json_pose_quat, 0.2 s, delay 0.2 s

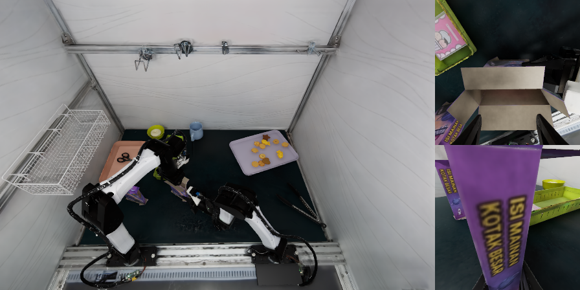R 263 98 46, 54 83 -12, 84 -54 0, 27. L 280 140 180, 5 -3 -100, -56 -83 -1, 61. Camera -125 -41 927, 63 -2 -78, -2 -100 1
{"right": {"position": [0.263, 0.098, 0.046], "rotation": [0.317, -0.657, -0.359, -0.582], "gripper": 0.027}, "left": {"position": [0.280, 0.140, 0.180], "rotation": [0.006, 0.955, -0.294, 0.029], "gripper": 0.061}}

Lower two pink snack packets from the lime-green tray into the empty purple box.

{"right": {"rotation": [0.317, -0.658, -0.359, -0.581], "gripper": 0.021}, "left": {"position": [0.288, 0.132, 0.201], "rotation": [0.033, 0.998, 0.024, 0.045], "gripper": 0.039}}
